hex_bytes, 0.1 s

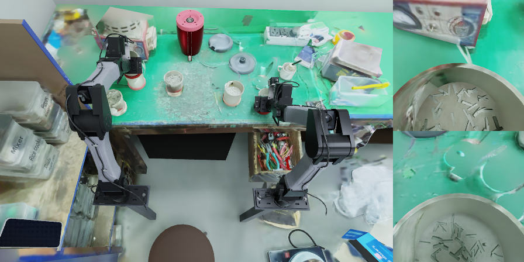R 332 841 589, -1 71 71, 100 0 1, 92. L -290 755 722, -2 71 70, 100 1 2, 83. Camera 892, 1 89 46, 100 -1 0

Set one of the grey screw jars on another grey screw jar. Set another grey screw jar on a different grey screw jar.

8048037FF7FE80380D0027ED800811800800800200
